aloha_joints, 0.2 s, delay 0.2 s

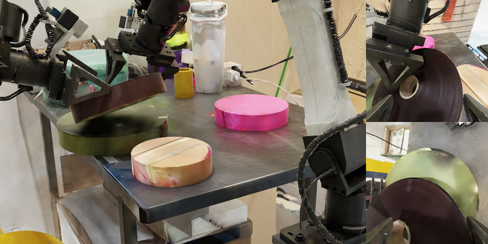R joints 14 108 94 -47 -11 14, 448 -207 115, 41 29 -86, 10 -96 -28, 94. L joints -37 131 106 -5 54 29, 387 -116 140, -9 -95 -29, -99 11 -6, 94. Camera -459 160 350, 84 -44 -32, -48 -88 -3
[-0.647, 2.288, 1.855, -0.092, 0.948, 0.504, 1.00, 0.242, 1.885, 1.641, -0.824, -0.191, 0.248, 1.00]

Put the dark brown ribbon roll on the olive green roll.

[-0.599, 2.416, 1.937, -0.076, 0.898, 0.523, 1.00, 0.249, 1.985, 1.672, -0.815, -0.335, 0.217, 1.00]
